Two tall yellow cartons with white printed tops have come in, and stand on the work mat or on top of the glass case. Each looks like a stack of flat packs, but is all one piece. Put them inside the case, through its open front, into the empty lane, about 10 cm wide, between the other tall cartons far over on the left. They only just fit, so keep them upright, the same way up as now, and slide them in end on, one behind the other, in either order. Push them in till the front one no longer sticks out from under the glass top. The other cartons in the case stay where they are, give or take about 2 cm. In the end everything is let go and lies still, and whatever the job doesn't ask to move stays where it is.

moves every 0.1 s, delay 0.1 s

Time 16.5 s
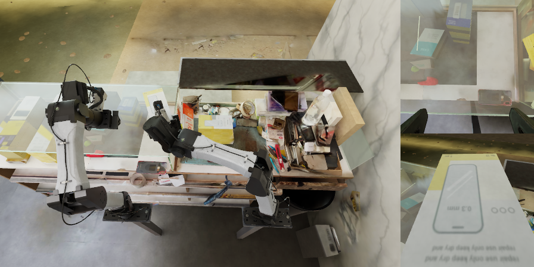C556 R460660373467542585593501536079 L411659368499587550600501500092

R477529502497498496490
R485530502496499496490
R488528502497500497490
R490527501497500497490
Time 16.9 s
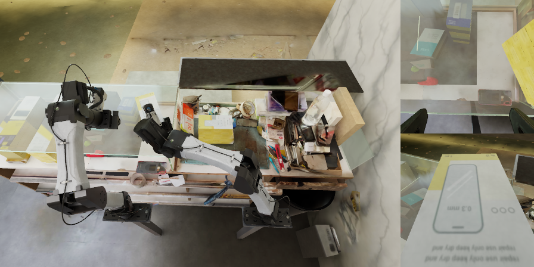C556 R452667373466545583592500538079 L411659368499587550600501500092

R491527501497500497490
R493521500497500498490
R494518499498500498490
R496518499498500497490
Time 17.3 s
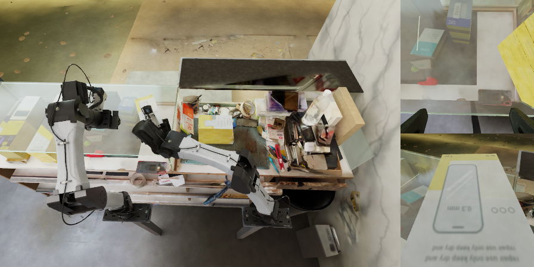C556 R451669374467546582593500538079 L411659368499587550600501500092

R496518499498499497490
R496518499498499497490
R496518499498499497490
R497518499498500496490
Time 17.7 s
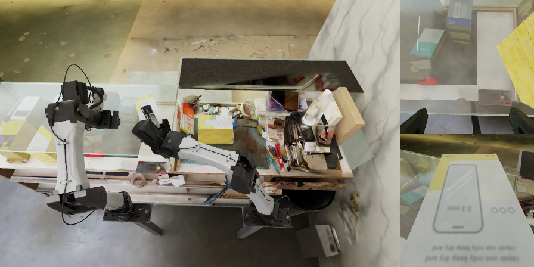C556 R451669374466546582593501538079 L411659368499587550600501500092

R497518499498500496490
R497517499498500496490
R497517499498500496490
R498517499498500496490
